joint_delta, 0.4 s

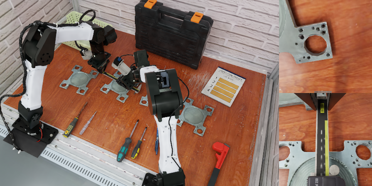R joints 32 125 84 -12 -31 -35, 369 78 42, 9 73 -68, 99 -13 0, 37. L joints -17 119 93 -63 0 -99, 381 194 45, 0 0 -100, 99 -13 0, 16. Camera -236 -295 882, 55 25 -80, 42 -91 0

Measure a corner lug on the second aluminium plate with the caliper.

R502500502512490511484 L498497498503521494484
